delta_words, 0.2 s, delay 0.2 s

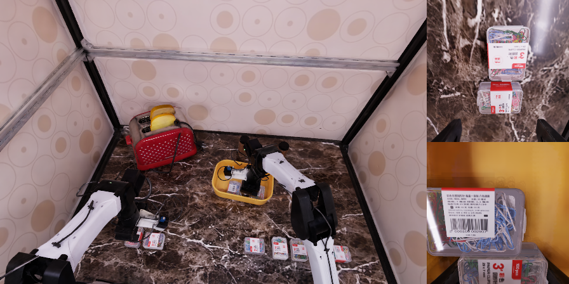R 148 837 470, -19 98 5, 24 0 97, 68. L -244 767 274, -1 100 -2, -9 -2 -100, 74. Camera 859, 1 76 65, 100 -2 0

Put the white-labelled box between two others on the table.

R right 2 up 33 near 8 tipnear 2 close 41 L right 0 tipaway 0 open 1
